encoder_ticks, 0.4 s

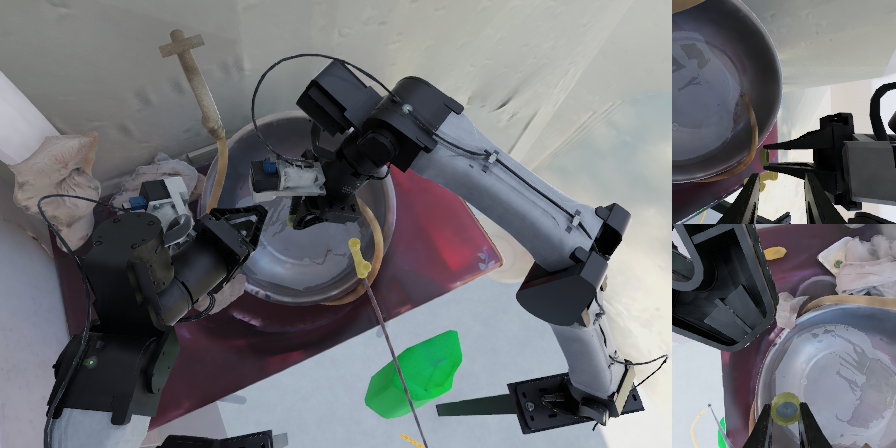R joints 44 130 141 -77 -31 -44, 306 105 224, -10 61 -79, 99 10 -5, 20. L joints -15 55 52 -25 24 -59, 287 163 275, 68 -60 -42, 9 -50 86, 34. Camera 36 98 771, 42 -7 -91, -17 -98 0
2548,3526,3656,1170,1699,1549,20,1881,2670,2641,1762,2320,1372,34

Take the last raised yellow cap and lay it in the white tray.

2553,3514,3673,1176,1653,1517,17,1878,2677,2625,1782,2322,1367,34
